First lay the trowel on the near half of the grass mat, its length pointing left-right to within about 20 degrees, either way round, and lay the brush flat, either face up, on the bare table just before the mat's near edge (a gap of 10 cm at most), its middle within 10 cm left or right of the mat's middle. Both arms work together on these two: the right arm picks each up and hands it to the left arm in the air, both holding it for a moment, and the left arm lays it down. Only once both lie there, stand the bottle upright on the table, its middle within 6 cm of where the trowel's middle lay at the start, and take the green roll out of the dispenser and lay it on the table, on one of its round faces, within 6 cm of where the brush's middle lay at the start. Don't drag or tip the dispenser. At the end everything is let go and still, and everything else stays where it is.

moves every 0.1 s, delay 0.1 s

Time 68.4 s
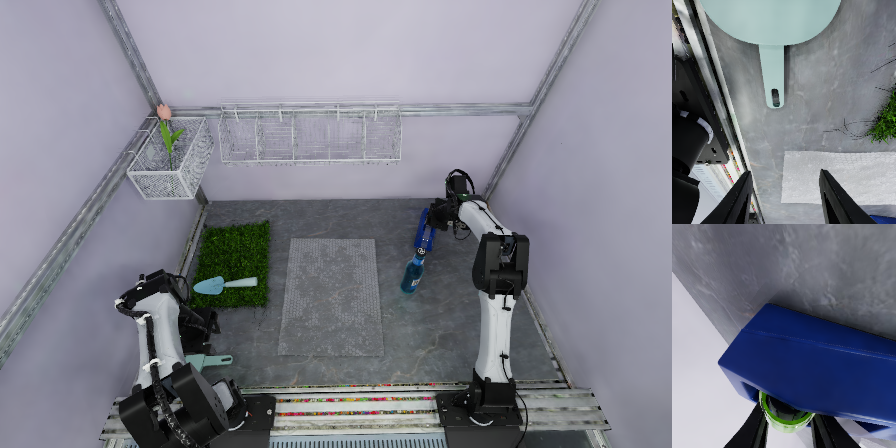C550 R581716429481585550469543415033 L420699312522598499497502600049

R502472500
R501463500
R502449494501499494490
R502437488501497488490
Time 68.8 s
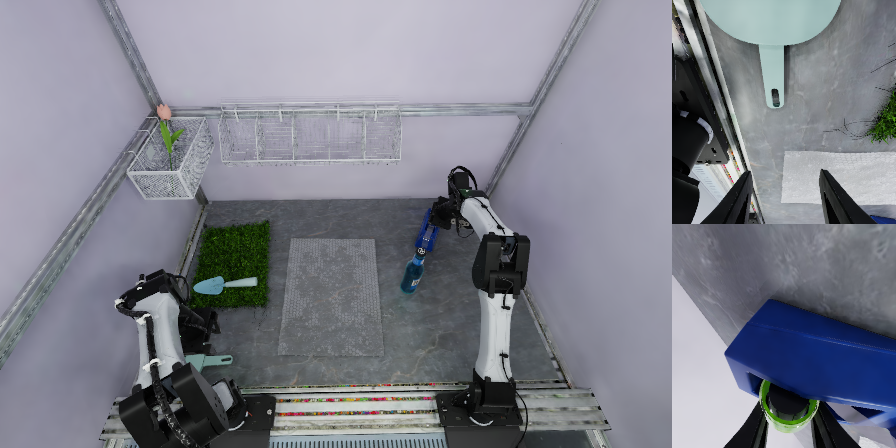C550 R584713428484587546468540414033 L420699312522598499497502600049

R506450477499495484490
R508466467498494482490
R507477461498493482490
R507476463501492482490
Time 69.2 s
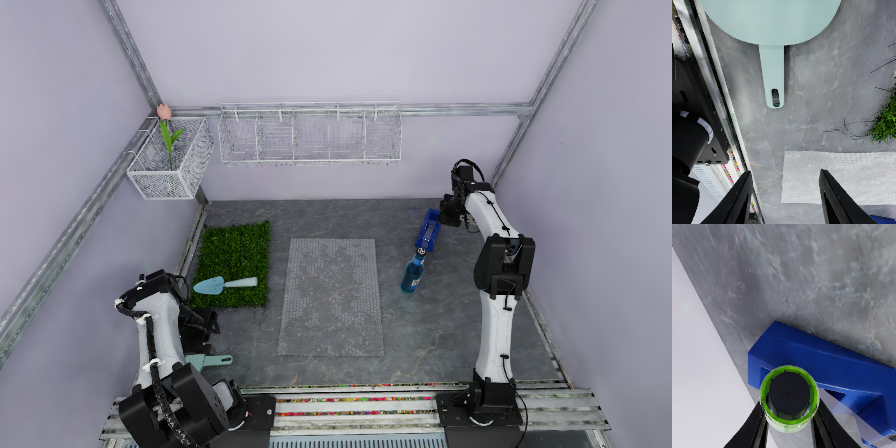C550 R591709420501592538476537410033 L420699312522598499497502600049

R507470471505491482490
R507469476508491482490
R507470479508491481490
R508472480508491481490
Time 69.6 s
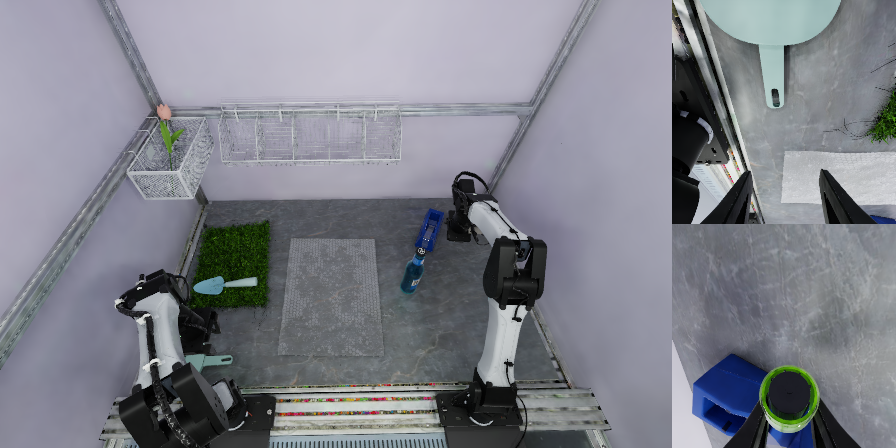C550 R599712405519594529489531406033 L420699312522598499497502600049

R508474482508491481490
R509476481508491481490
R508476481508492481490
R509476482508492481490
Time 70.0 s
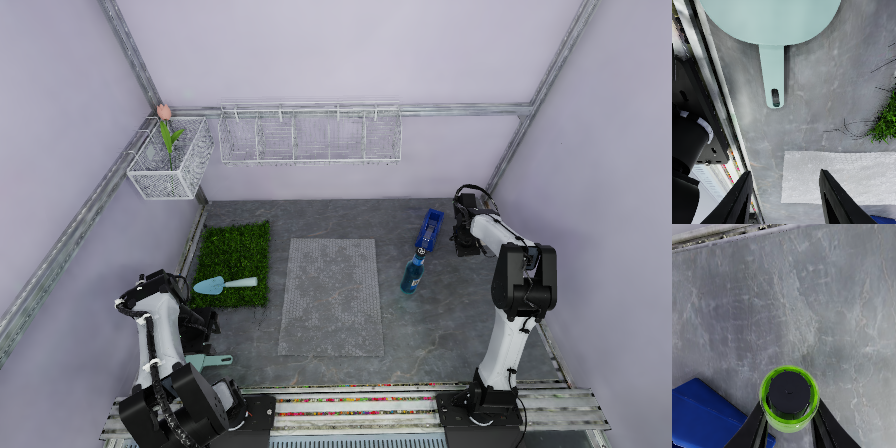C550 R607714393538589524501526403033 L420699312522598499497502600049

R509476482508492481490
R508478482508491481490
R508479482508491481490
R508480483508491480490
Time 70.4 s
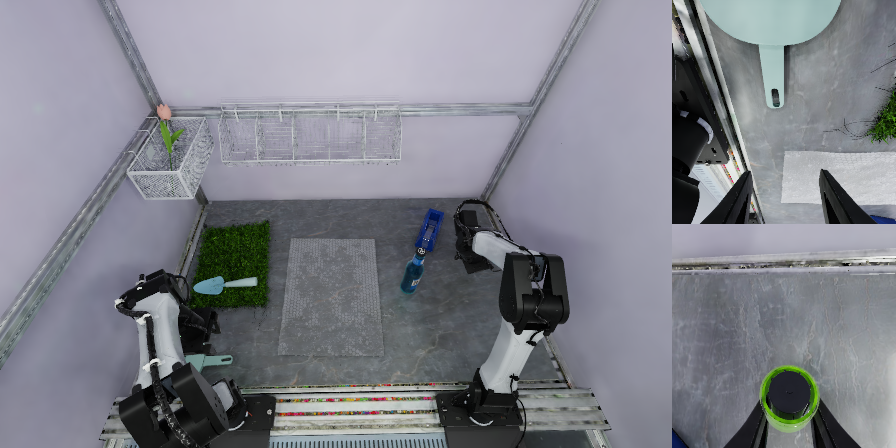C550 R614716380555581522512518402033 L420699312522598499497502600049

R507480483508492480490
R506481483508492480490
R504481483509491480490
R502481483509491480490
